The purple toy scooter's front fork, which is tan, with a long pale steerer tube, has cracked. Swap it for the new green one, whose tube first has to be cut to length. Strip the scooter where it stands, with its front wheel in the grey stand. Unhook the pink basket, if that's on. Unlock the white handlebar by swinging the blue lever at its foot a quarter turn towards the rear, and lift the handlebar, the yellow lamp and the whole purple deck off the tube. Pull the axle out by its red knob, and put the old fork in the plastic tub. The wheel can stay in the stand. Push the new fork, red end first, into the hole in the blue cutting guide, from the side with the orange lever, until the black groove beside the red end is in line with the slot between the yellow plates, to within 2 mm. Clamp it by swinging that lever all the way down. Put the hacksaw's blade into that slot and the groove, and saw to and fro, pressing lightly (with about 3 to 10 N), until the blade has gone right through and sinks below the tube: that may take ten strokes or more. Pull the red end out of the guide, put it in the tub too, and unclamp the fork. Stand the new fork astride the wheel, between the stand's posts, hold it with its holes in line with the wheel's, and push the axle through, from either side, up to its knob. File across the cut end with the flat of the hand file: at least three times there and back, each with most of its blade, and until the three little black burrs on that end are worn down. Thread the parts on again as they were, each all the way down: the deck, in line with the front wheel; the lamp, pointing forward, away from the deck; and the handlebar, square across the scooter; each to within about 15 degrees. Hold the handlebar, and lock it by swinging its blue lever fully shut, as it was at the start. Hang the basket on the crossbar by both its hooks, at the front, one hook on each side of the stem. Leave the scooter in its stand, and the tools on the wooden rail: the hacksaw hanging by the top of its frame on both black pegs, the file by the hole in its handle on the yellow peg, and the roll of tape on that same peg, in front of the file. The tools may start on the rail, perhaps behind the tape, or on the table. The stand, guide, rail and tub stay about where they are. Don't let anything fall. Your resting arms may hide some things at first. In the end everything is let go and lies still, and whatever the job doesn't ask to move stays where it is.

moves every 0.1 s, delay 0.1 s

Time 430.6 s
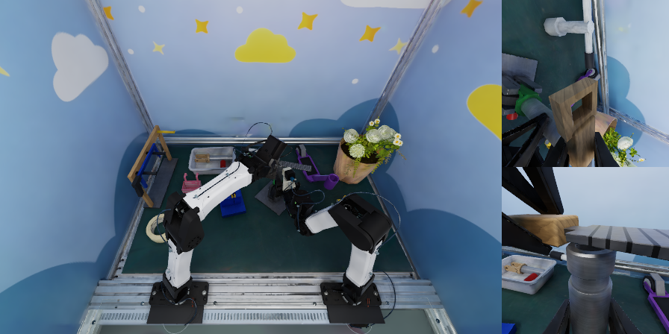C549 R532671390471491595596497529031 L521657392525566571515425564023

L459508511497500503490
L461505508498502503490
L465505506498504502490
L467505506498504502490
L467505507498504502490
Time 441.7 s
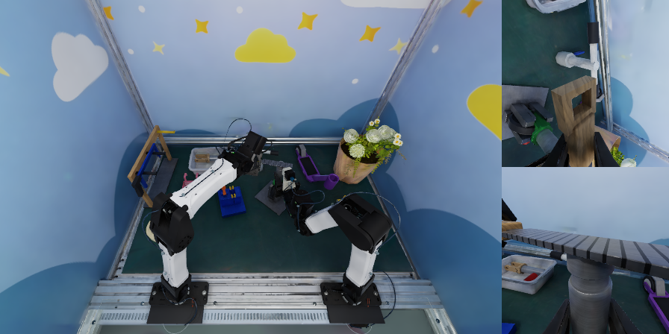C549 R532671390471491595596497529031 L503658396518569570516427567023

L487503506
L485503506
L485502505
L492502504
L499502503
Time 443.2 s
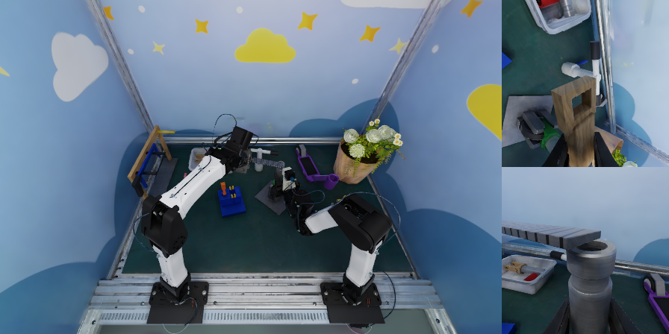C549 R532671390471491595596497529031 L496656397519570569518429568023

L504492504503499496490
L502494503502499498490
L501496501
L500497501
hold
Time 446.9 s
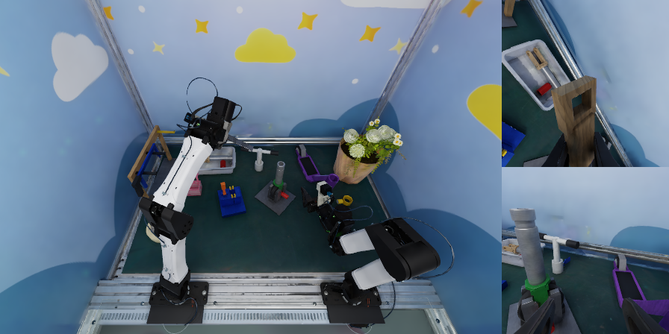C549 R568674373466497594594495534064 L465628407478559578549438561023

R526516482492485497506 L468511522499498523490
R525517483492484496506 L469513524500498523490
R525518483492484496500 L470517525500498523490
R524518486492483496500 L470515525501498523490
R524515489493483496500 L469509524503498522490
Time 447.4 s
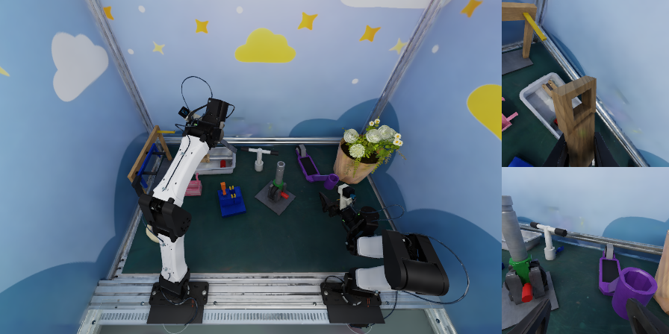C549 R584678370460504591591496540070 L454632414463553577561451563023

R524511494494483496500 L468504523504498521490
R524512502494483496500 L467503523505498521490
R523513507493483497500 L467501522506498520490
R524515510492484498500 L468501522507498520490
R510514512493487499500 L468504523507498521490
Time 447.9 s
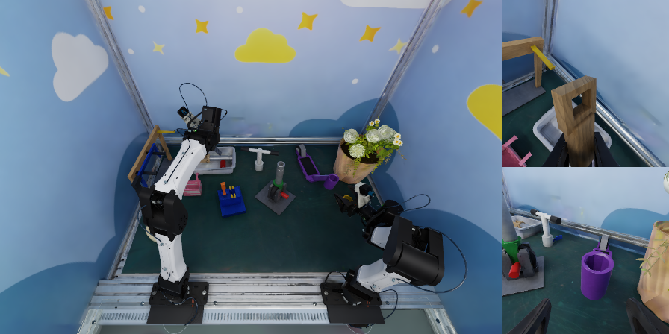C549 R600680374449511586585493552070 L442639422450541576570466563023

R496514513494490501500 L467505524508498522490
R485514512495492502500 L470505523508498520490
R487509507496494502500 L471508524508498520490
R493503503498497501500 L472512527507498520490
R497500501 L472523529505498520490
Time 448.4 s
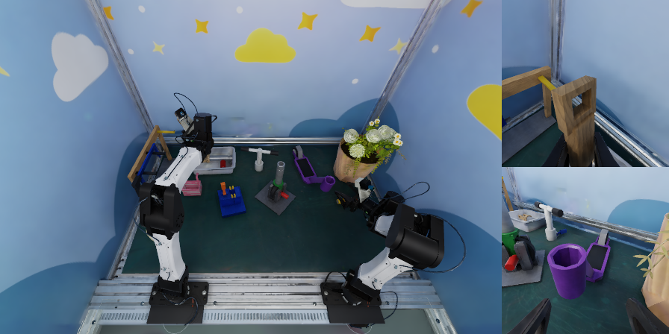C549 R600683379443514581581495558070 L430641429441522577575478563023

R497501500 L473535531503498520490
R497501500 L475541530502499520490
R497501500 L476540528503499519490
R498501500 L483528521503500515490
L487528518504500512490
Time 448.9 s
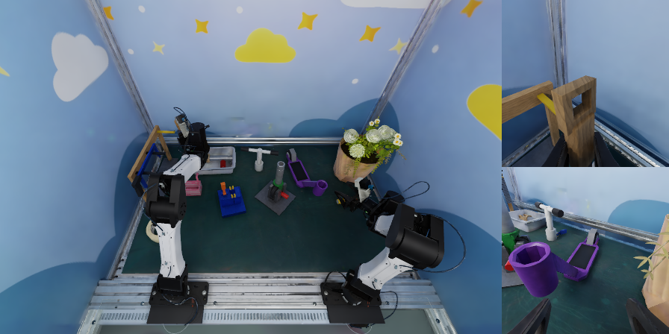C549 R600683379443514581581496558070 L419654439435508575575494566023

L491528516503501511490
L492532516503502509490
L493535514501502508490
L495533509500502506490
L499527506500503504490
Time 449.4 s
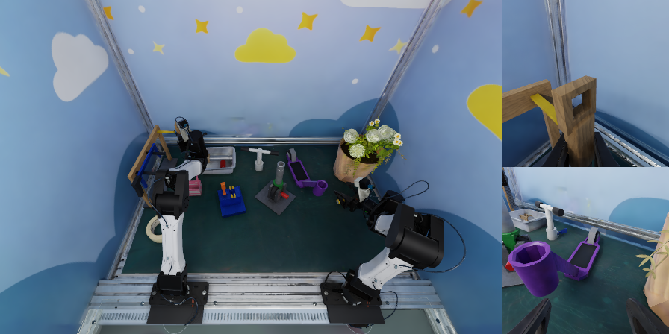C549 R600684379443515581581497558070 L415662443432499574574499568023

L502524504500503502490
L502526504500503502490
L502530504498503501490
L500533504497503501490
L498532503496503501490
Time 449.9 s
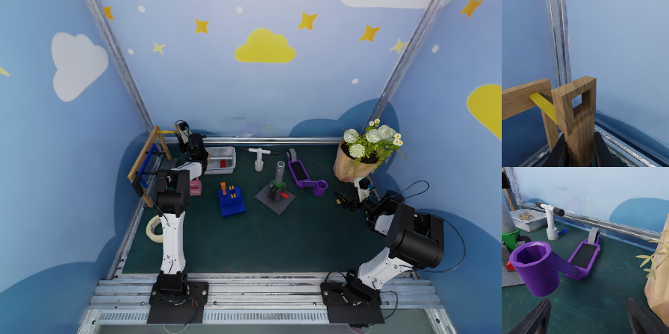C549 R599684379442515580581496559070 L415663444432496574574498568023

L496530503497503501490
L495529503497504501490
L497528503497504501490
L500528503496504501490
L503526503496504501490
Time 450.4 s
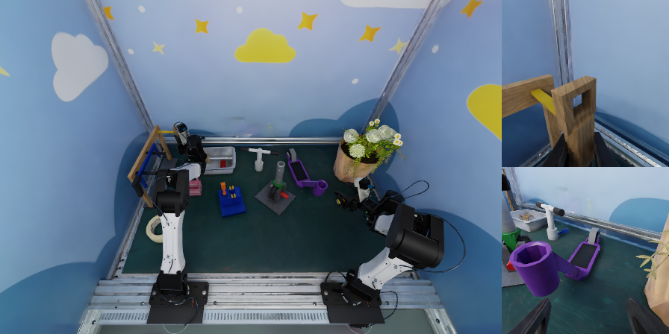C549 R599684379442515580581496559070 L412664444432496573573497568023

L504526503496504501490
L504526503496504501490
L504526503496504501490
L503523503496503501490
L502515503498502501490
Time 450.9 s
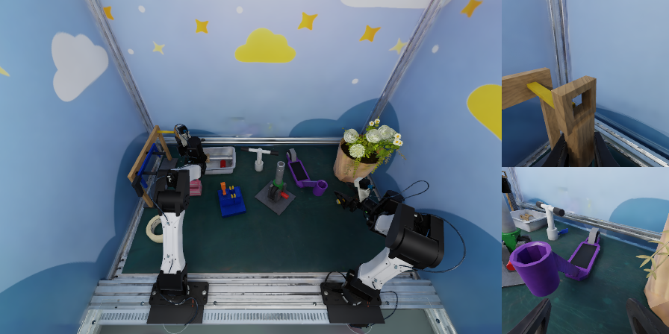C549 R599684379442515580581496559070 L413671444434498575575501566023

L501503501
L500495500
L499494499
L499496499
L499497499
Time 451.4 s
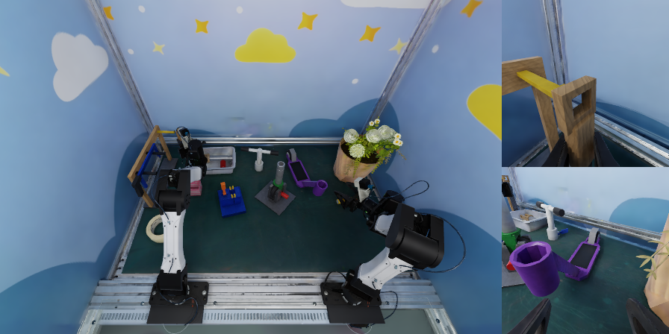C549 R599684379442515580581496559070 L414671445435497576576500565023

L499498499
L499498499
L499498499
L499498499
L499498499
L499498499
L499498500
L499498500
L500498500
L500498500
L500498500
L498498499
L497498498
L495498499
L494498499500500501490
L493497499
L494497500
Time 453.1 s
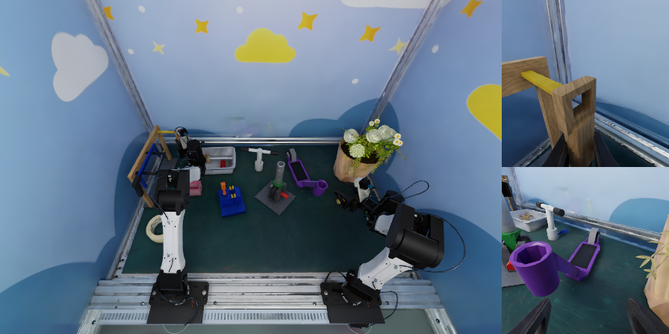C549 R599684379442515580581496559070 L411672444434497575575501567023

L495497500
L496497501
L496497501
L495497501
L498497501
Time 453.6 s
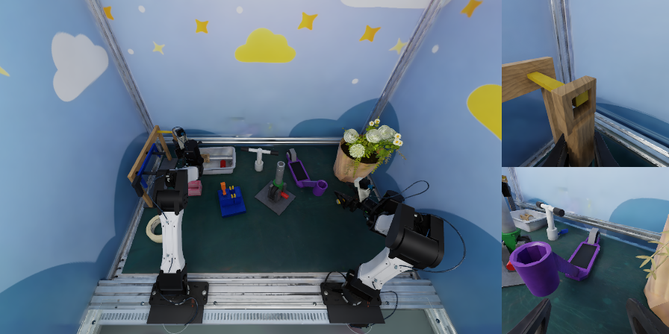C549 R599684379442515580581496559070 L408672444433497574574501567023

L500497501
L502497501
L503497501
L502496501
L502496501
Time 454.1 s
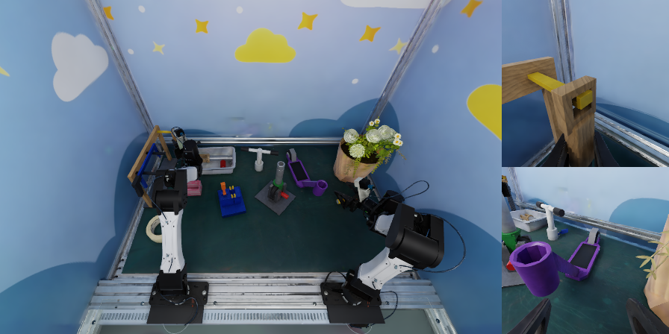C549 R599684379442515580581496559070 L408672444434497575575501566023

L502497501
L502497500
L501497500
L501497500
L500497500
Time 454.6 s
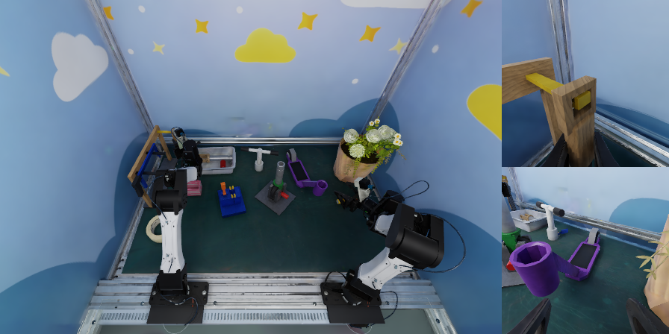C549 R599684379442515580581496559070 L408672444435497576576501565023

L500497500
L500498500
L500497500
L500498500
L500498500
L500498500
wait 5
L496500500
L491501501500501500490
L486501501
L482501501
L480501501
L482501502
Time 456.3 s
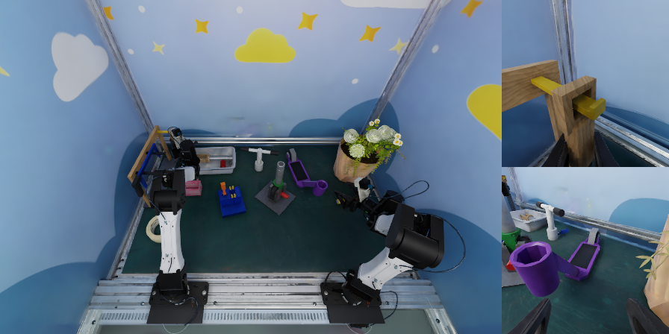C549 R599684379442515580581496559070 L403671444435497576576501565023

L488501502
L489500502
L490500502
L489500502
L489500503
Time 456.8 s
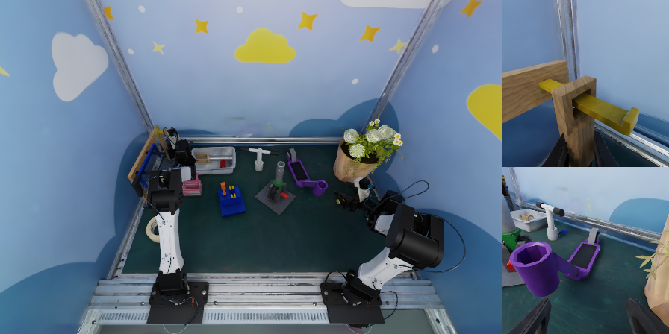C549 R599684379442515580581496559070 L400672444435497576576502565023

L489502503
L490504503
L492505502
L494505502
L495506502
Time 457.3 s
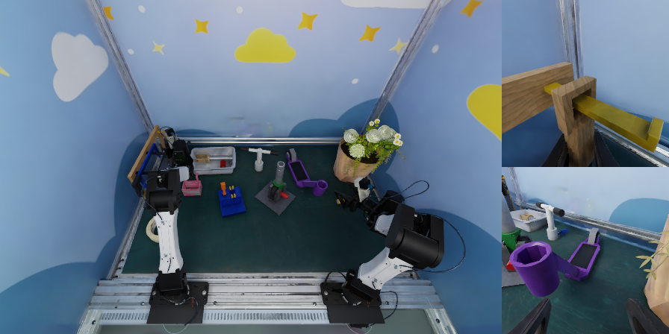C549 R599684379442515580581496559070 L398671444436497577577502564023

L495506502
L495506502
L496505502
L496505502
L497506502
L499508502
L500509502
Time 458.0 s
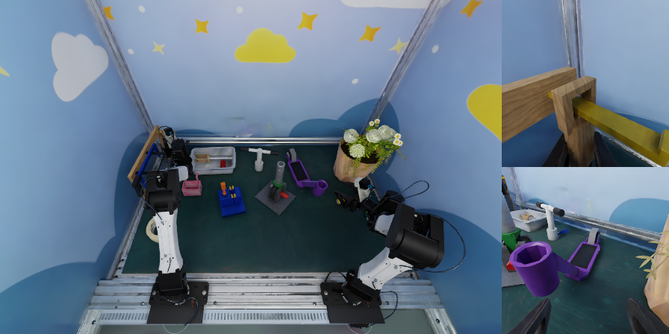C549 R599684379442515580581496559070 L397670445436496576576501565023

L500509501
L500507500
L501504500
L501502500
L501502500
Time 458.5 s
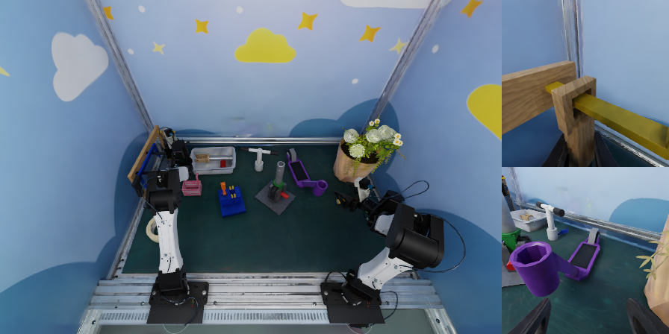C549 R599684379442515580581496559070 L397672445436497576576501565024

L501502500
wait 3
L500501500500500500519
L500501500500500500519
L500501500500500500517
L500502500
L500503500
L500503500
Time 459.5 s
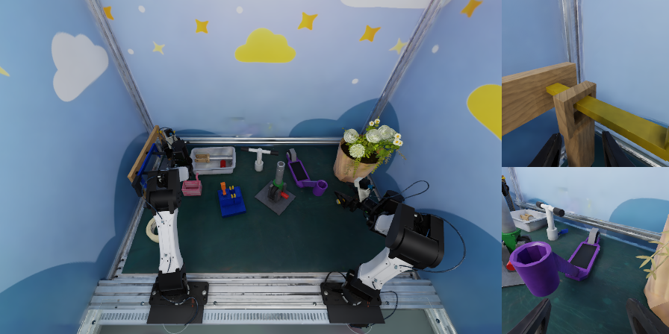C549 R599684379442514580581496559070 L397672445436496576576501565041

L500503500
L500503500
L500503500
L500503500
L500502500
L500502500
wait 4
R489499489 L508502490
R479499479 L517503480
R477500476 L518502478
R475499475 L526486476502500500500
R476500475 L532465475507500500500
R479502477 L527457477510500500500
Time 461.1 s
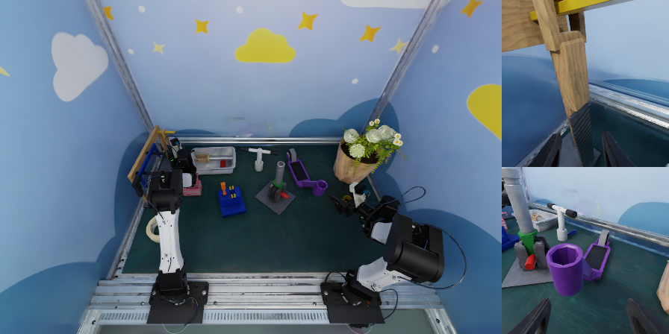C549 R589682369440514579579494561070 L405684437437506577578508563041

R486503491 L528460475508500498500
R492505505498503501500 L528471473504501496500
R493507511498503501500 L531481468499501494500
R496507510498503502500 L523482475499500495500
R501505507498503501500 L523486474497501495500
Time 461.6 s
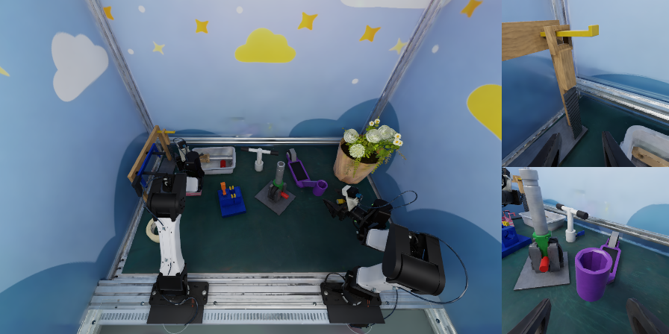C549 R584683369440514579579494561070 L417680429440509579580505560041

R504502504499503501500 L521492469495501494500
R503501503 L524498461492502493500
R503501503 L518493469495501494500
R503501502 L517493468495502494500
R502502502 L515497464493502494500
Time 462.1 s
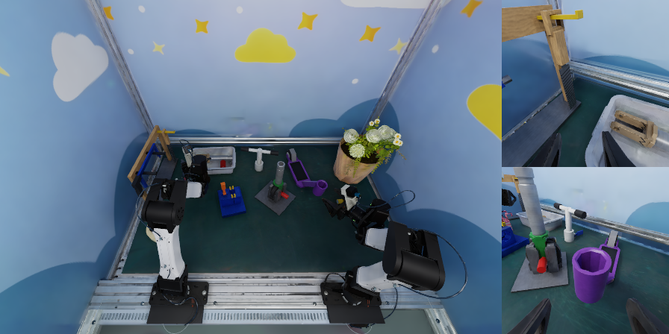C549 R584683370441514580580495560070 L426682418445522580583505556041

R502501501 L517502456490503493500
R501501501 L514497466493502494500
L513498466493503494506
L510503462492504493506
L511508453489505493500
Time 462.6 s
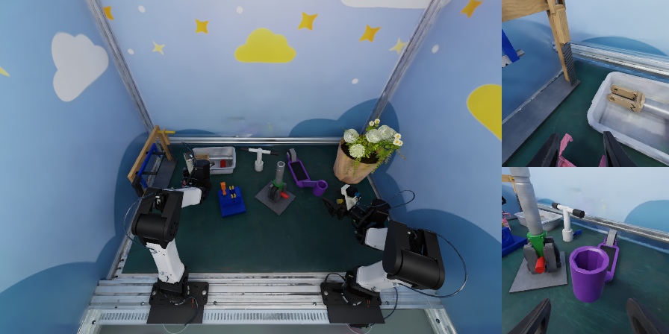C549 R585684370442515580581496559070 L430685404449536578585506552046

L510504463492504494500
L508503464492504493500
L504506461491505493500
L502510452489505492500
L502506461491504494500
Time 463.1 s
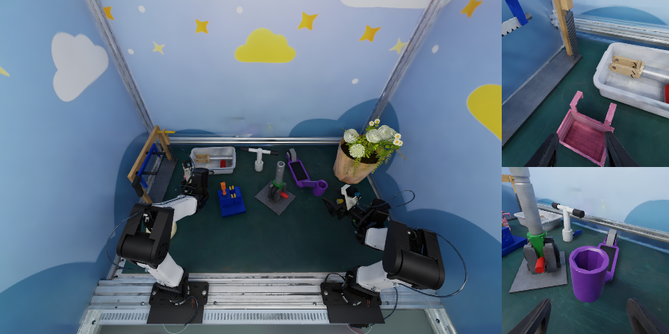C549 R585683370442515580581496559070 L432688389456549576588505547046

L501506462491505493500
L497509460490505493500
L494513452488505493500
L495509462491504494500
L494509462491505494500
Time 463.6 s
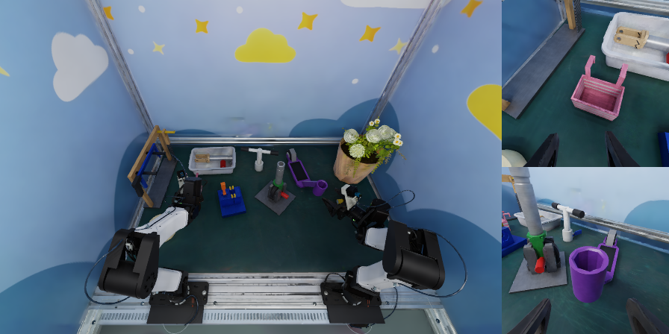C549 R585683370442514580581496559070 L430690375464560572590503543046

L491511460490505494500
L487513453489506494500
L492509463491506496500
L492511464491507496500
L491512466491507496500
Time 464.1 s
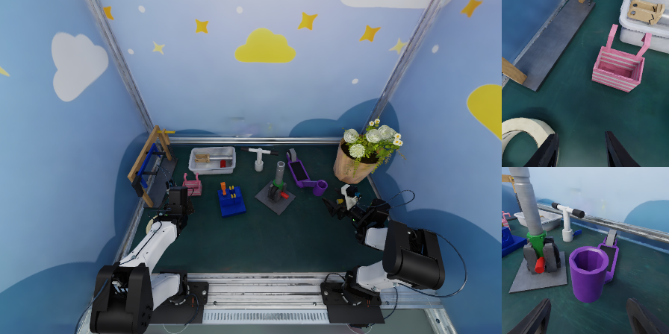C549 R585683370442514580581496559070 L424693362470569566591501541046

L488512465491506496500
L492509470492507497500
L497508476494508497500
L499511482495507498500
L500513486496506499500
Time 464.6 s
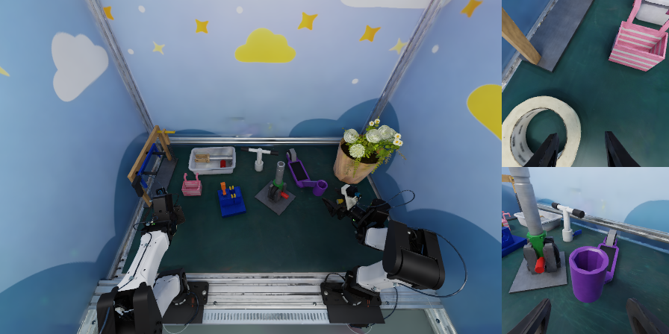C549 R585683370442514580581496559070 L419696353474575561592500539046

L501512491498506499500
L500510493499505500500
L499507495500504500500
L499505498501504500500
L497505499502503501500
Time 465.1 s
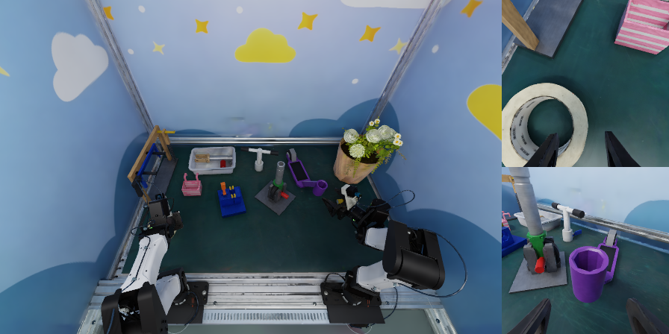C549 R585683370442514580581496559070 L418700350477578558593501537046

L499503500502503501500
L500501500502503501500
L501498502503503501500
L501498502503502501500
L501498502503502501500
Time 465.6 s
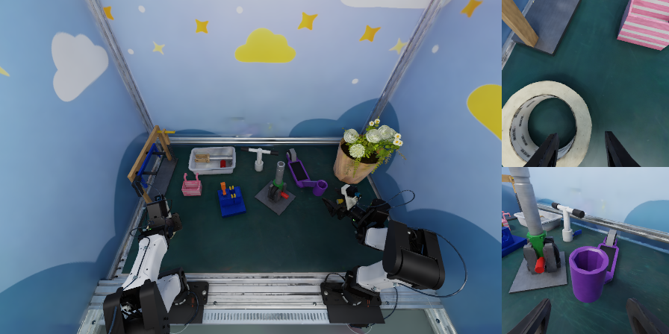C549 R585683370442514580581496559070 L417701350477578558593501536046

L501498501503502501500
L501498501
L500497501
L500497501
hold
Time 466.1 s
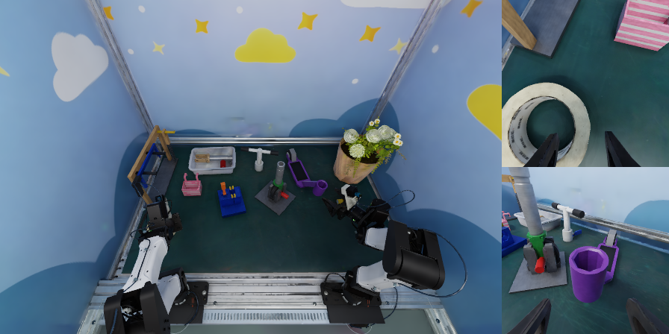C549 R585683370442514580581496559070 L417701350478576561594501534046

hold
hold
hold
L500506501499499500500
L499511502
L499516503499498499500
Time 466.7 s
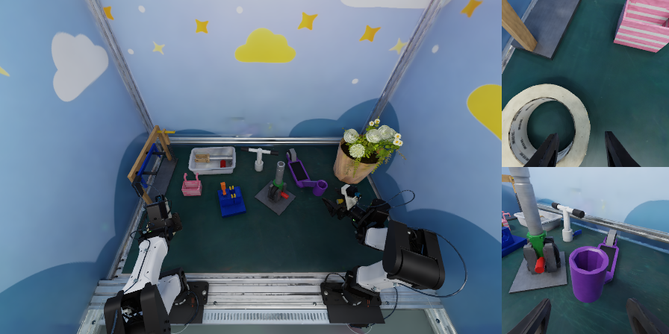C549 R585683370442514580581496559070 L417702351478576561594501534046

L498517504
L498514505501497500500
L497510507502497500500
L497507507502497500500
L497504506502497501500
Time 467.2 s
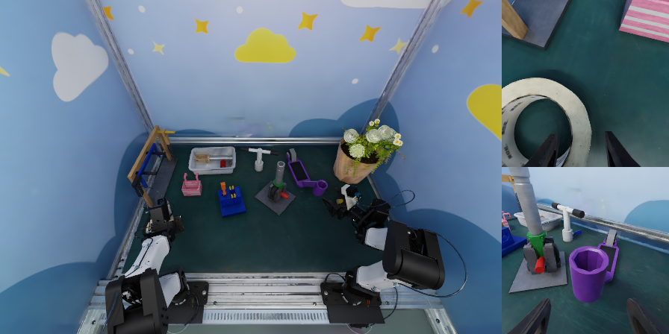C549 R585683370442514580581496559070 L417709351478577559594500535046

L498504504502497501500
L497506503501497501500
L497507502500497500500
L497507502500497500500
L498506502500497501500
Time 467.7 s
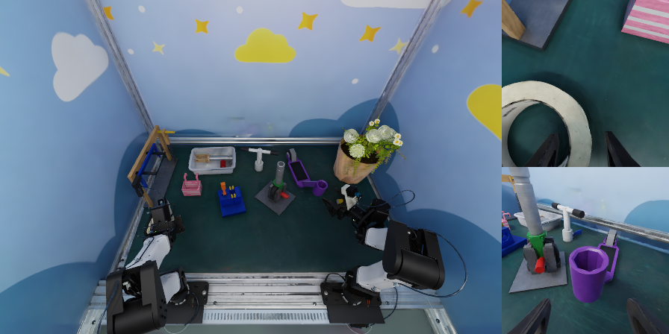C549 R585683370442514580581496559070 L417710352478576561593499536046

L499505501
L499505499
L499504498
L499504498
L499504498
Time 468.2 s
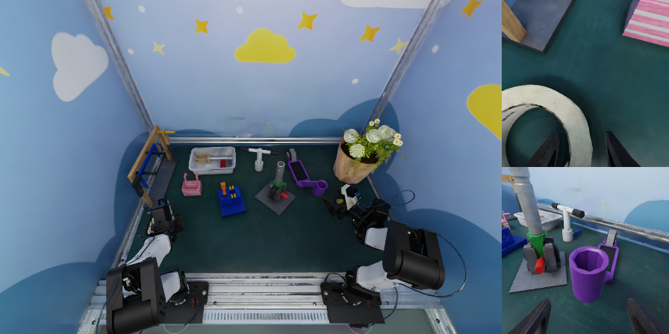C549 R585683370442514580581496559070 L417711353476575561593500537046

L499504498
L500504497
L500503497
L501503497
L501503497
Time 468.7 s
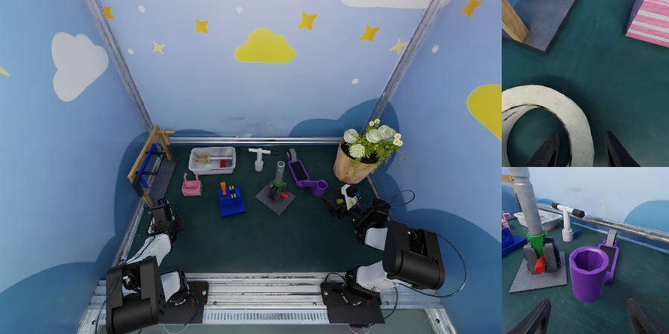C549 R585683370442514580581496559070 L416711353475575561593500538046

L501503497
L501503497
L501503497
L501503497498500499460
L501503498498500499460
L505504498499502497472
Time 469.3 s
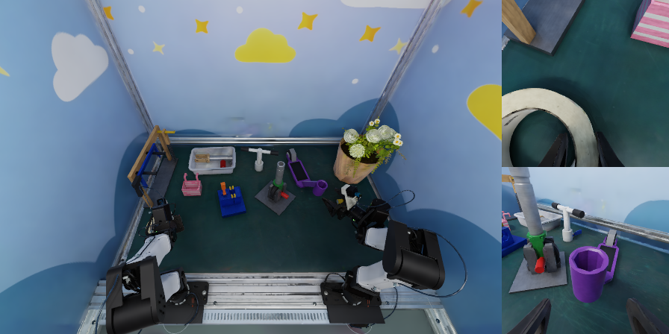C549 R585683370442514580581496559070 L415710353472574561592502540024

L507503496498502497476
L506503496498502497476
L506503496498502497476
L506503496498502497490
L506503496498502497490
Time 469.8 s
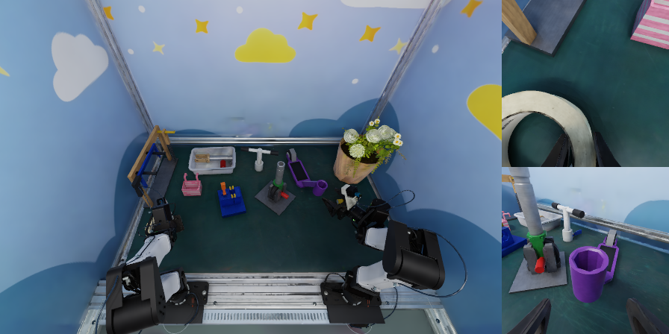C549 R585683370442514580581496559070 L415710353472575560592502540024

L505503496498502497490
L505503497498502497490
L505503497498501498490
L504503498
L503502498
L502502498
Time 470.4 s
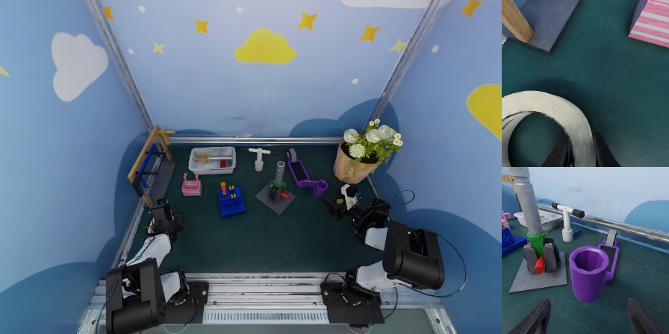C549 R585683370442514580581496559070 L416710353474575560592501539024

L502502499
L502501499
L501501499
L501501499
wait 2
L502486500
L502472501
L515460515498503506490
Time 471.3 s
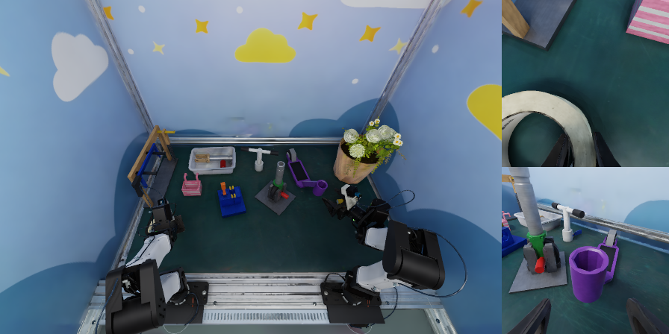C549 R585683370442514580581496559070 L420710350479581555593499537024

L522448534499505514490
L522445548501507520490
L509448549503503523490
L498456543505499523490
L496458543504500524490
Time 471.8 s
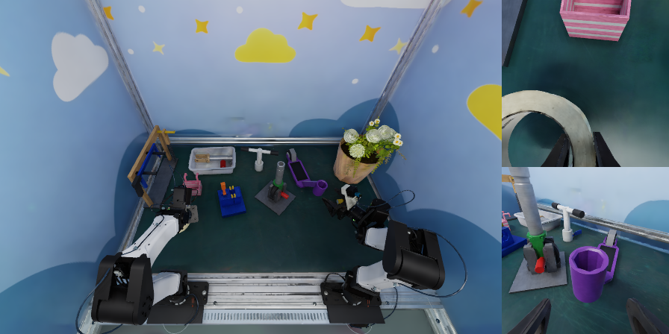C549 R585683370442514580581496559070 L434700359479585549597513520024

L499455547505502524490
L498456547507503522490
L498455549507504523490
L498456549505506525490
L497460545505505522490
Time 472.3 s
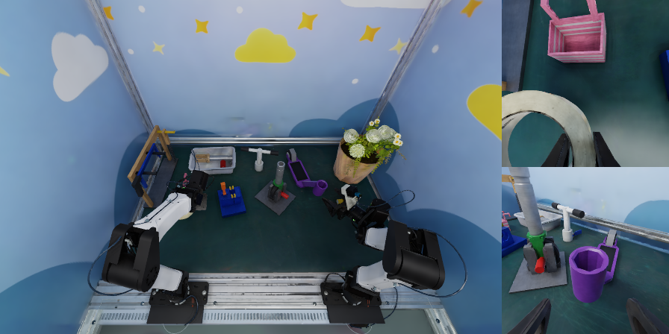C549 R585683370442514580581496559070 L440693372467583544594534508024

L497459547505506523490
L496458548503507525490
L494462542505506522490
L496462545504508523490
L493462545503509525490
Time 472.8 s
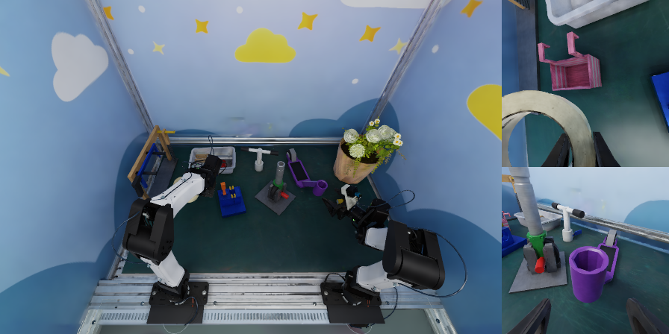C549 R585683370442514580581496559070 L444687383458580542587549494024

L494459554501510528490
L494459557501512529490
L490461554500512530490
L486462552500512531490
L483463551499512531490
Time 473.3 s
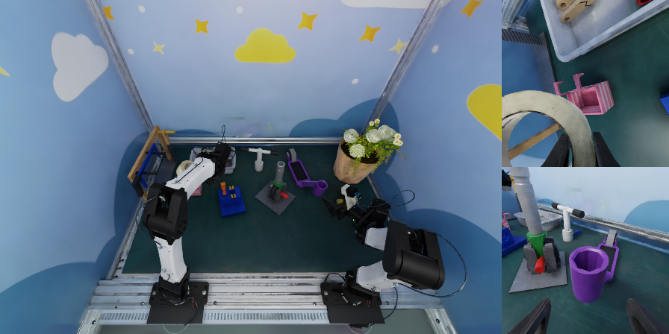C549 R585683370442514580581496559070 L446683397448574543572565475024

L482464552499512531490
L479465552499512531490
L477466551499512531490
L471467551499512531490
L468467552500511531490
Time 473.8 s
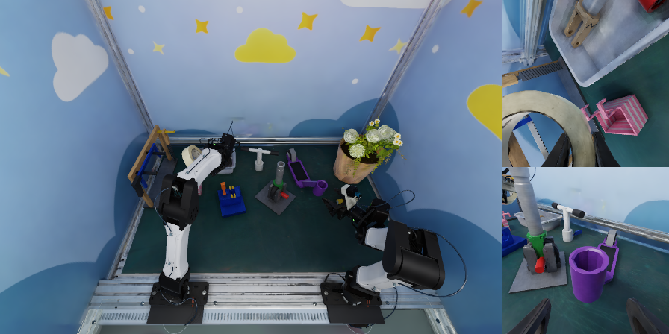C549 R585683370442514580581496559070 L444682412438564545542575449024

L465467554501511530490
L465467555502511530490
L463468551504510528490
L463468547506508526490
L465468541508506523490
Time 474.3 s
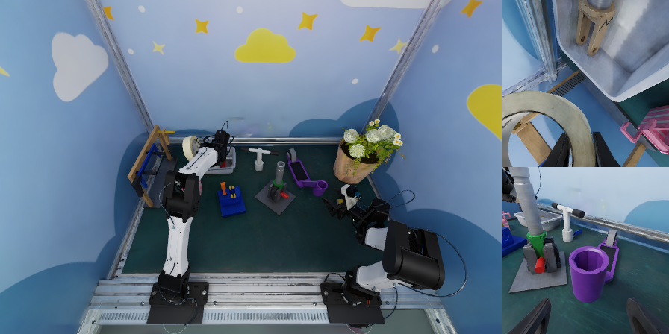C549 R585683370442514580581496559070 L436683424434556550514575435024

L471470532509502519490
L473474525509500515490
L474475520510498512490
L473475516512496510490
L473475515512495508490
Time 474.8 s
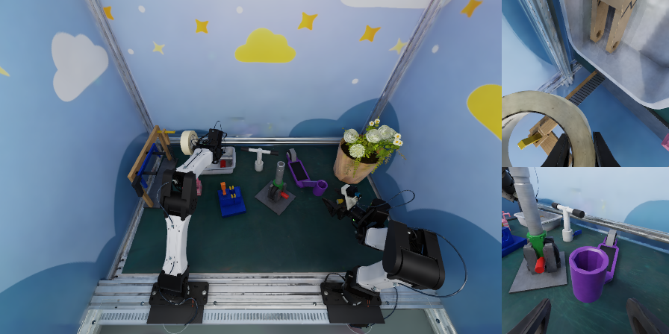C549 R585683370442514580581496559070 L429683430432550554499573432024

L475474514513495507490
L477472515514495506490
L478473514514496506490
L479473514514496506490
L482472513514496505490
